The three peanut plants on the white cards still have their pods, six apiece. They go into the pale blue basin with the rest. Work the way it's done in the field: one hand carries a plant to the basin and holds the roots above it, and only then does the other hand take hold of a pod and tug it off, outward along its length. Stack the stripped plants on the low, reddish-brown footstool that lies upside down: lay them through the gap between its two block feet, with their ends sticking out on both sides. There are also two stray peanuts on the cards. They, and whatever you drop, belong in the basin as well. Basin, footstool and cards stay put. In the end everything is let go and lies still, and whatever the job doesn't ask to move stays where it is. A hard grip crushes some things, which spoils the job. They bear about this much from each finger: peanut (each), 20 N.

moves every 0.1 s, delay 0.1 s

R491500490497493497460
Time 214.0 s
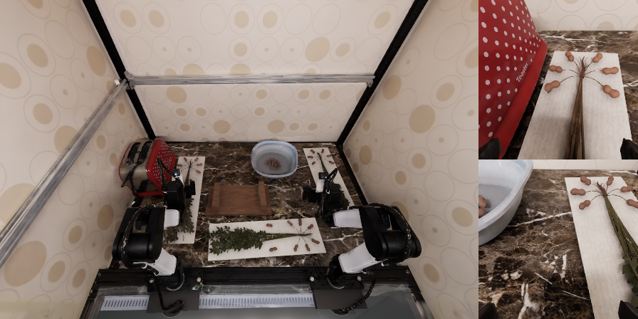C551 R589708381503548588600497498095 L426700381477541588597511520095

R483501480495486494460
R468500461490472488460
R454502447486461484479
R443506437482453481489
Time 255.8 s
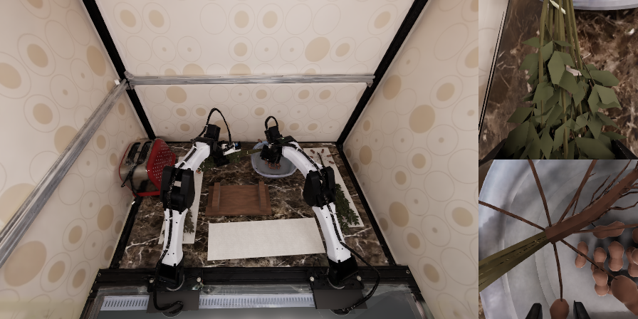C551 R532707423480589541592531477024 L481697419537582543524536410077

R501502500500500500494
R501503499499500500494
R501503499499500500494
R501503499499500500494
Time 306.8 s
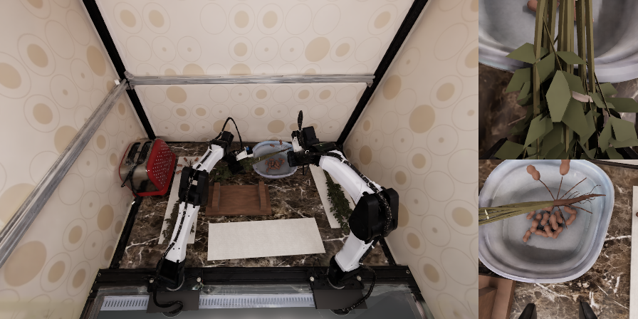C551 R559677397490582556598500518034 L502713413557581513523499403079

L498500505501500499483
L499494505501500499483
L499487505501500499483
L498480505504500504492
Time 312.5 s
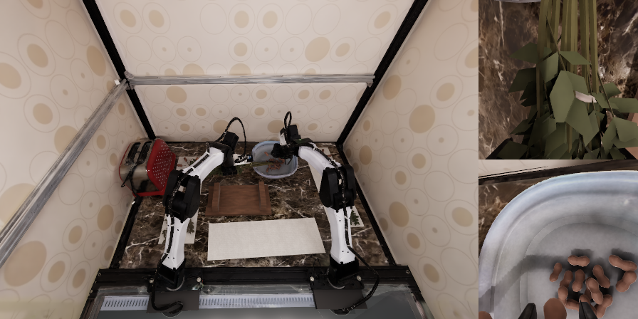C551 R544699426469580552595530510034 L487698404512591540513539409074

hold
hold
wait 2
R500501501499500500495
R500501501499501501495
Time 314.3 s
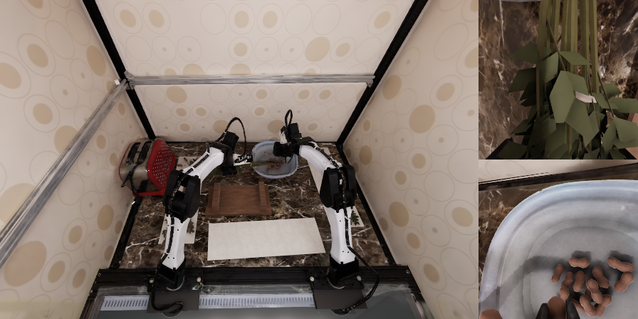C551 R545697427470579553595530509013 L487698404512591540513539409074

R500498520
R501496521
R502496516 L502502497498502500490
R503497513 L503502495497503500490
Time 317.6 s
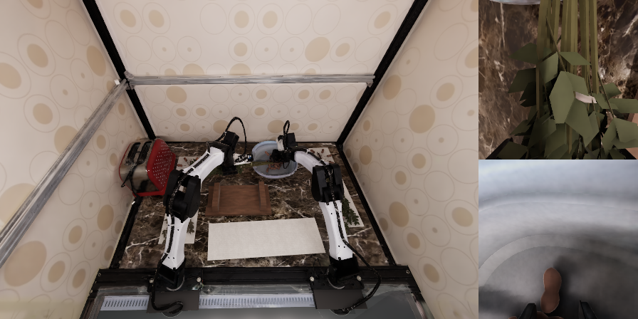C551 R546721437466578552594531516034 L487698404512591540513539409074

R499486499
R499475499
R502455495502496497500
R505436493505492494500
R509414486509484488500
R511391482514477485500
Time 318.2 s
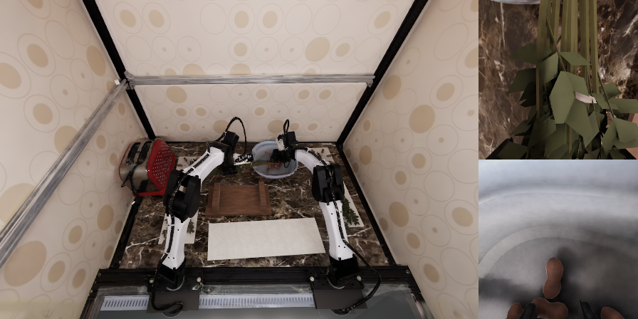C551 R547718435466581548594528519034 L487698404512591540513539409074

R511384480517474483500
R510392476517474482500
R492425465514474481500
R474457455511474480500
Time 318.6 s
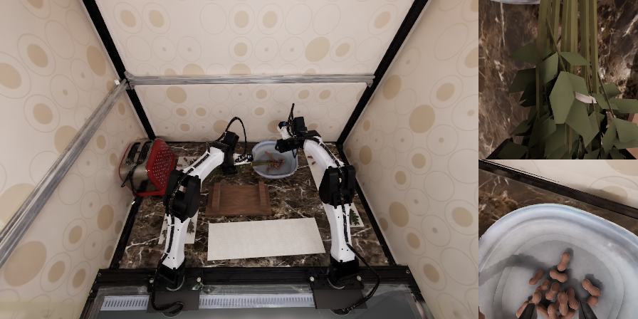C551 R549690431466578553589509544034 L487698404512591540513539409074

R462481451509476480500
R451490453510476482500
R462493477511484488500
R478494499511492493500
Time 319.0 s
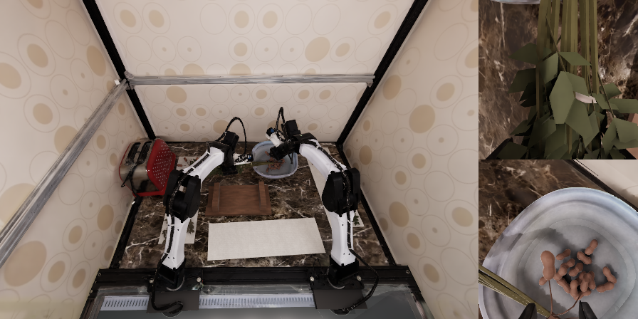C551 R537689415467582546575493566034 L487698404512591540513539409074

R489498518510498497500
R495509525508501499500
R493516523505501499500
R494516519504501499500
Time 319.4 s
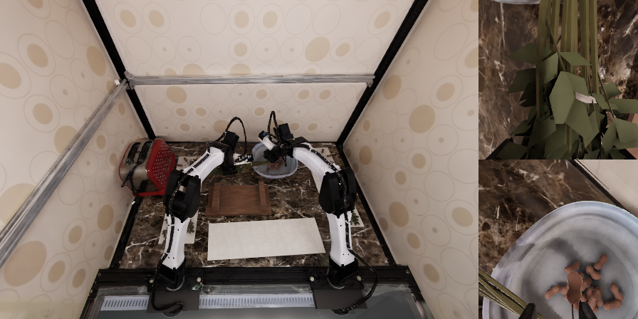C551 R532693417467580550571486569034 L487698404512591540513539409074

R496502514504501500500
R498491510505500500500 L501498501
R498484509505500501500 L502498501
R498484507505500501500 L502498501
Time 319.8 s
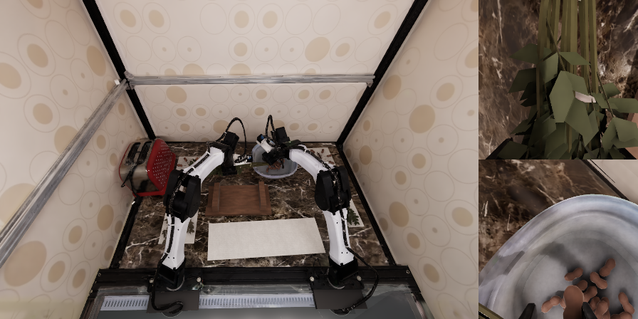C551 R532699420468581549571486569034 L487699404510591540513539409074

R498485506504501500500 L502498501
R498487505504500500500 L501498501
R499488505503501500500 L501498501
R501492503 L501498501
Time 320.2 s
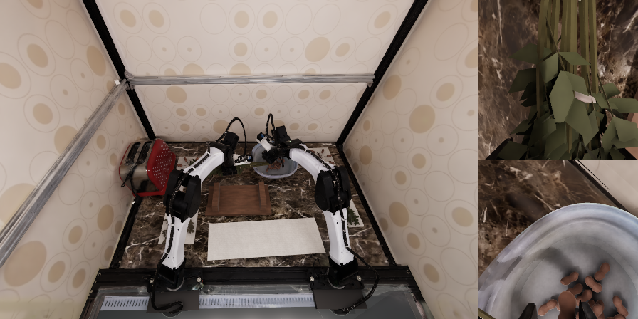C551 R531697421468580551571484568034 L487699404511591540513538409074

R501495501 L501498500
hold
hold
hold
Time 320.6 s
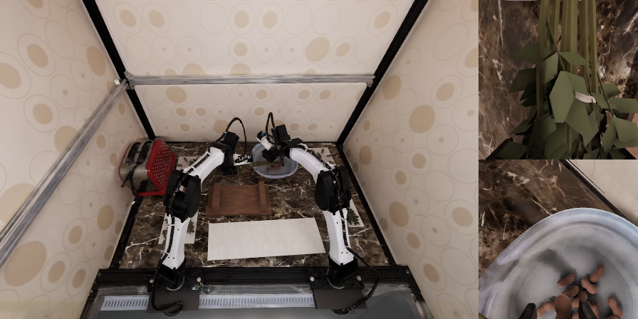C551 R531696422469579553572483568034 L487698404511591540513539409074

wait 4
R500501500500500500495
R501502502500500500495
R501503503500500500494
R501504504500500500494
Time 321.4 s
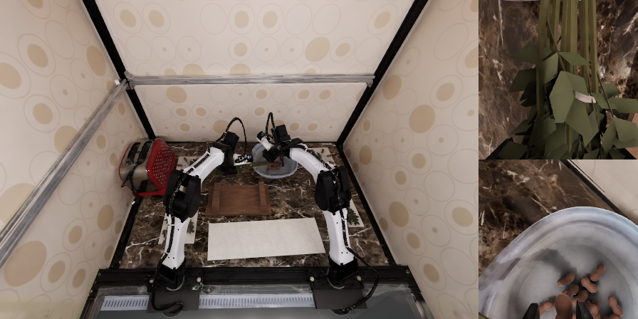C551 R532696422469579553572483568029 L487699404511591540513539409074

R500505503500499500494
R499507502500499500494
R500508502499499500494
R500508502499499500494
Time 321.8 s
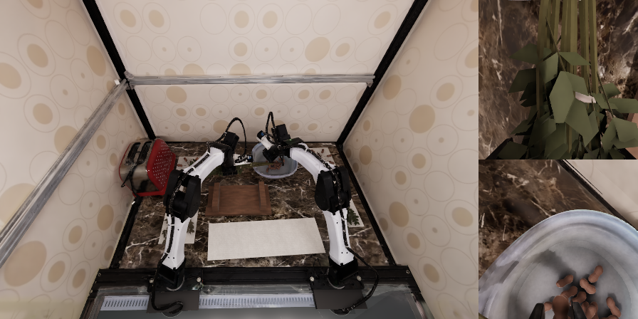C551 R531695422468579553572483568020 L487699404511591540513538409074

R500508502499499500494
R500509502499499500494
R499509501499499500495
R498508501 L500498501
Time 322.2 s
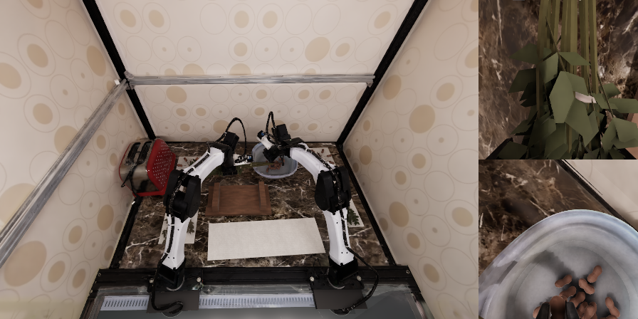C551 R532695423469579553572483568012 L487699403511591540513538409074

R493503505 L500497501
R489498510 L501497501
R486495512 L501497501
R486492512 L503498499
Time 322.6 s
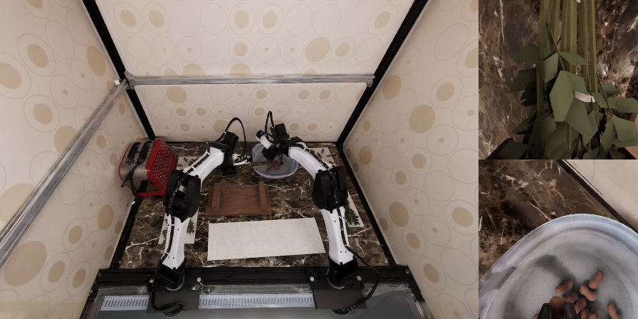C551 R530696425468579552571484568011 L486699404510591541515539409074

R488492508 L504499496
R488492506 L504500494498503500490
R496504503496507504500 L503499496
R503517502492513507500 L501498500
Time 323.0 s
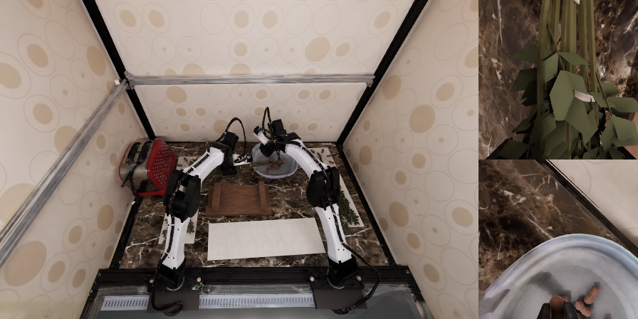C551 R527693430467578554571483568011 L487699403512591539513538408073

R510535505485522514500 L498497503
R516546510481529520500 L498496504
R518547514480532523500 L498497504
R519542516482533524500 L498497504
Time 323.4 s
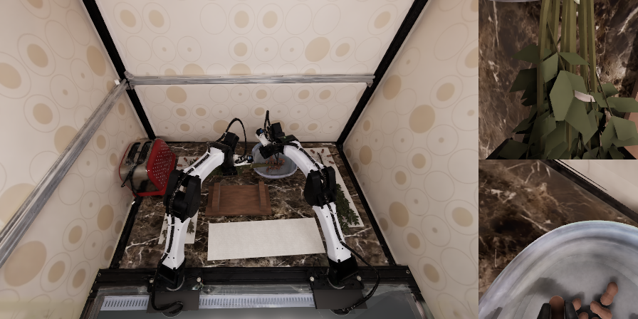C551 R529705431467581549583500556011 L487699403512591539512537408073

R511523513488527520500 L498498503
R502508510493520517500 L498498503
R497496507497512512500 L498498503
R493493505499506508500 L498499502
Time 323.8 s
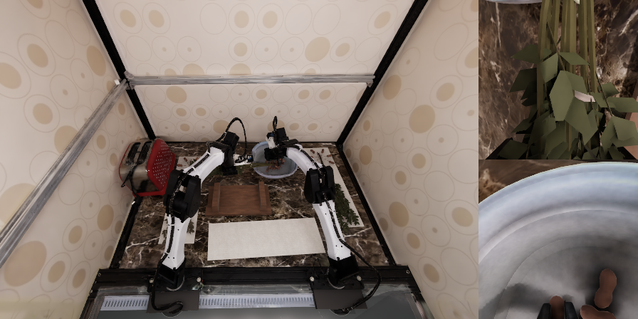C551 R536716435467583546593520531011 L488699403512591539512538408073

R494494503500504505500
R496496502500503503500
R497499500
R498499500
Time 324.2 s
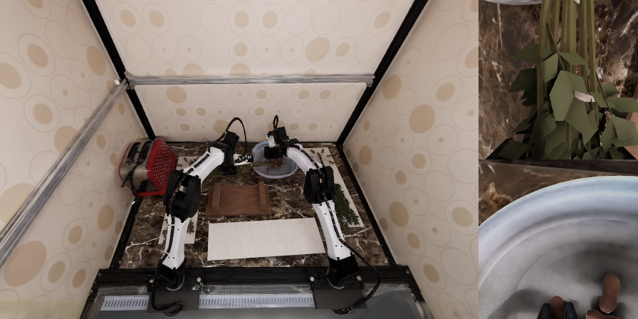C551 R535714436465581547593524527011 L488698403512591539512538408073

R498499500
R498499499
R498500499
R498500499
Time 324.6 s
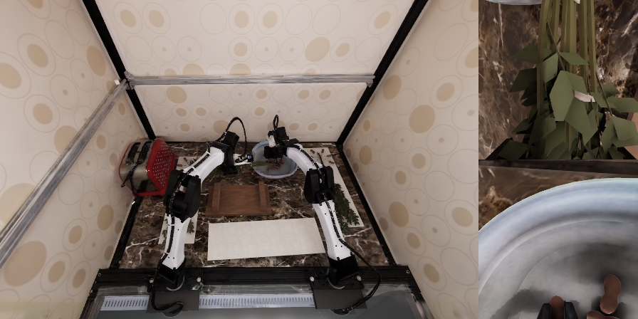C551 R535714436465581547593526526011 L488698404512591540512538409073

R499500498
R499500498
R499500498
R499499498
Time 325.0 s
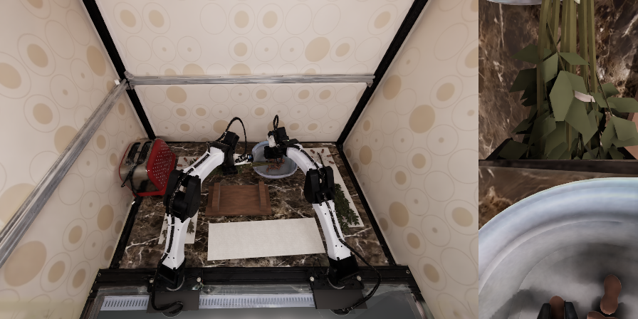C551 R535714436465581547593526525011 L488698404512591540513538409073

R499499499
R499498499
R499496501
R500496501
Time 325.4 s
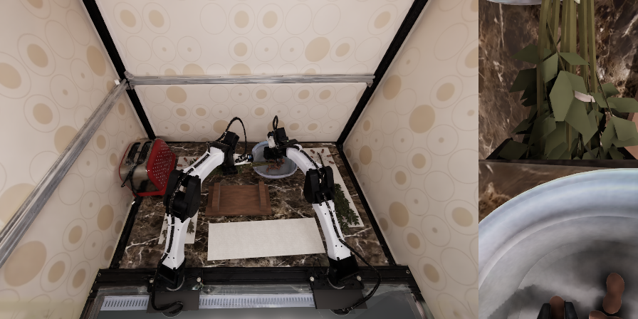C551 R534715435465581546593526526011 L488698404512591540513538409073

R500496501
R500496501
R500496501
R500496501
R500496501
R500496501
R500496501
R501486500501500500523
R501476500501500500523
R504467496501500500513
R507461492
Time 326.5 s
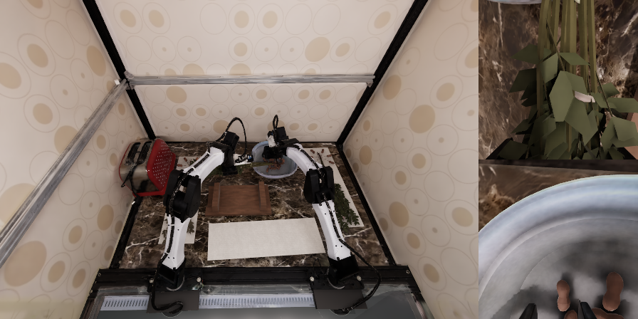C551 R534713436465581547593526526033 L488698403512591540513538408073

R512455483
R517446478
R516447475498507500500
R512453475496515500500
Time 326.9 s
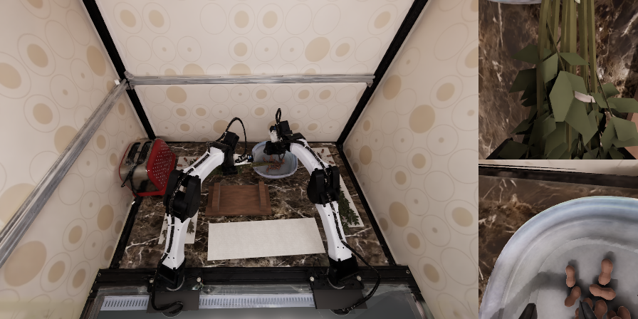C551 R535699432464580548593526526034 L488698403512591540513538408073

R504472470491530500500
R497489464487543501500
R493502464486542500500 L502497495499492497490
R497506469489537500500 L504495490498483494490
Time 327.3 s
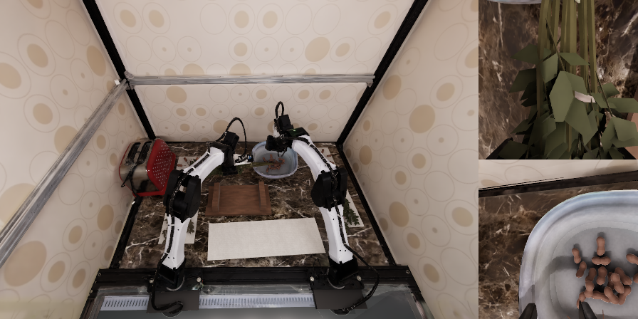C551 R534687424475582551596529502034 L487698403512591540513538409073

R510505483493527499500 L505492483496470490490
R518501493496519498500 L510489477495460486490
R521498498498513498500 L512491472493453484490
R518496499500509498500 L511495470492449483490
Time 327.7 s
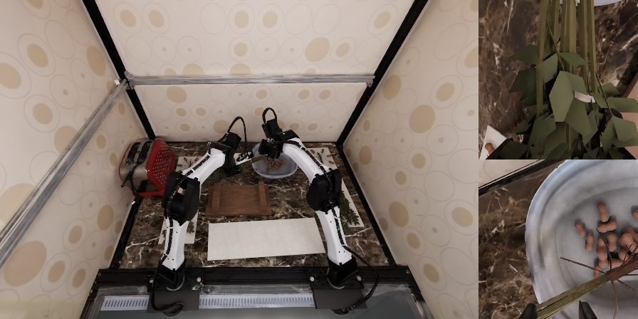C551 R530689417485586549594528479034 L489695399510591541541534415073

R515495501500506498500 L508500469491447483490
R514495501501505498500 L506504468490446483490
R512497500500504498500 L505504468491445483490
R508496500 L506504468491445483490
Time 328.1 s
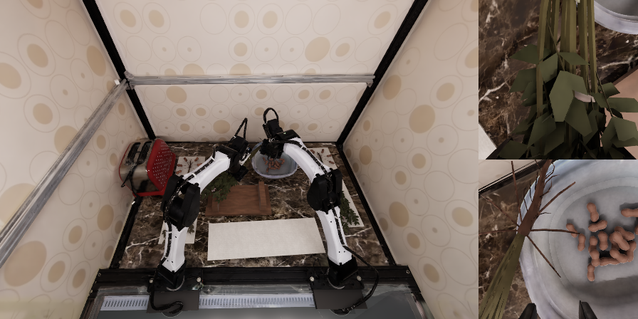C551 R532689418488586549593527474034 L493693390507592538581517444073

R503498499 L506510466492454487490
L507517466493462490490
R499502499 L509534457495475495490
R499502499 L514547451498485498490
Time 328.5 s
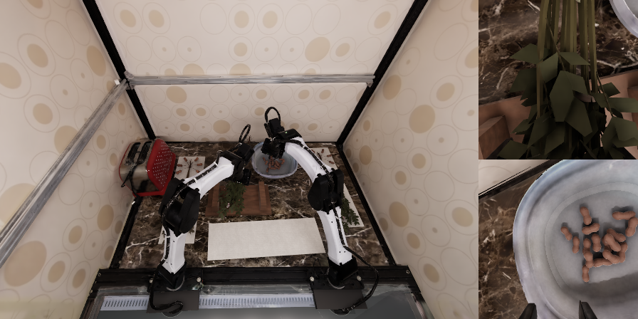C551 R534688418490586550592527472034 L496696379504594534598502482073

R499501499 L516553456500492499490
R499501499 L517551467502495499490
R499501500 L512538489504495498490
L507529502505495498490
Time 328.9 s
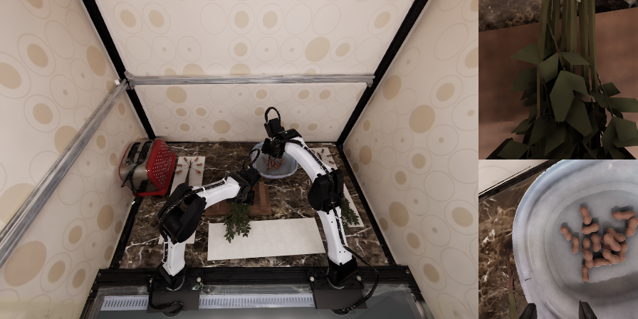C551 R534688418490586550592527472034 L500712362502596530599502488073

L504518508504496499490
L502515506502498501490
L499514502500499503490
L496515499499499505490
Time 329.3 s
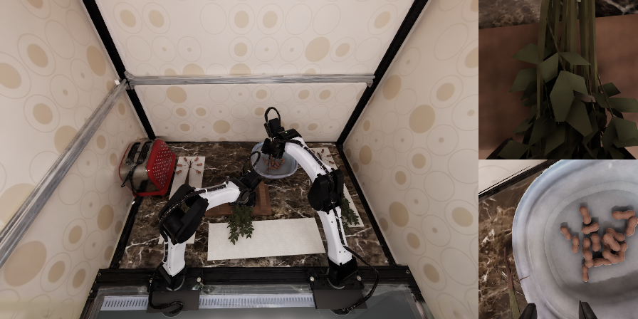C551 R534688418490586550592527472034 L502714364506594535600497491073

L495516498498499505490
L495516497497500505490
L496515497497500505490
L497511497498500504490
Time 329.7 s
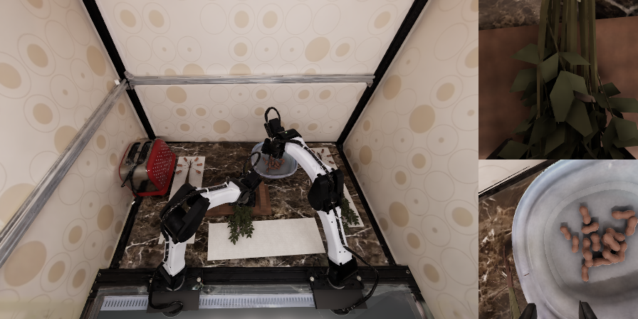C551 R534688418490586550592526472034 L502716364504594535600498492073

L498504498
hold
hold
hold
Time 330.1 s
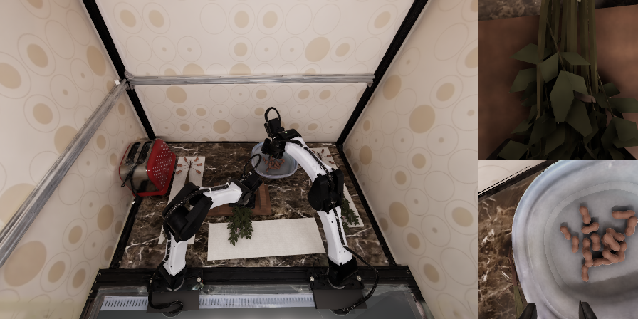C551 R534688418490586550592526472034 L501718364502594534600501492073

L499500499499500500517
L500500500500500500517
L500500499499500500512
hold
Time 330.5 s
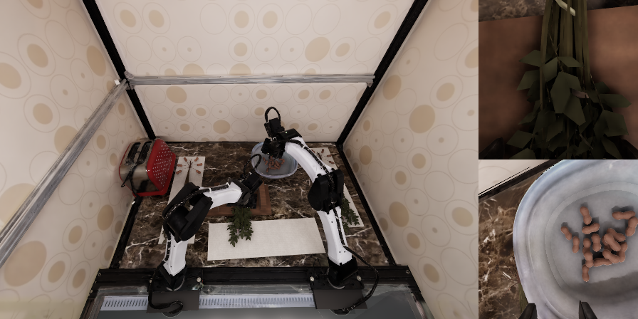C551 R534688418490586550592527473034 L501718364501594534600502492089

R499502500
R500502500
R500502500 L501488497
R500502500 L501476494
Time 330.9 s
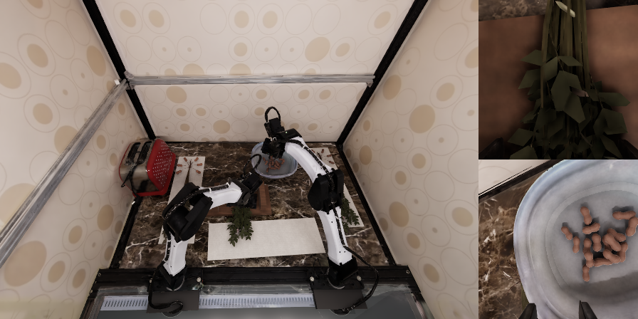C551 R534688418490586550592527473034 L501718364501594534600502492089

R500502500 L499457489
R500502500 L498438485
L479435490505500497500
L459442496508499498500
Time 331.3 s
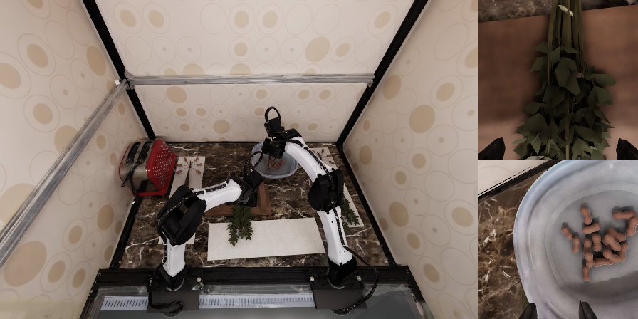C551 R534688418490586550592527473034 L501708361501594533600502492089

L434458501509498500500
L417471506509498503500
L414483510510499504500
L420488514512501503500
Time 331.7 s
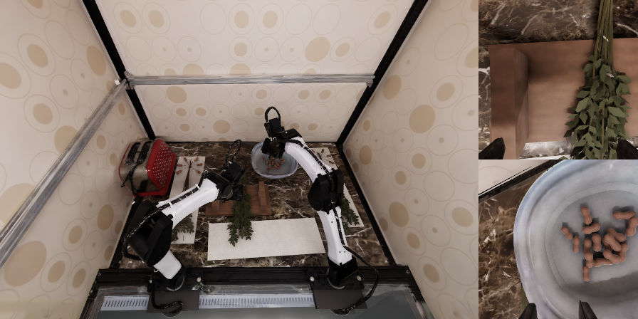C551 R534688418490586550592527473034 L481693361502591542600499498089

L427501518513503502500
L431512522514504501500
L434522525515505500500
L437525529517506499500
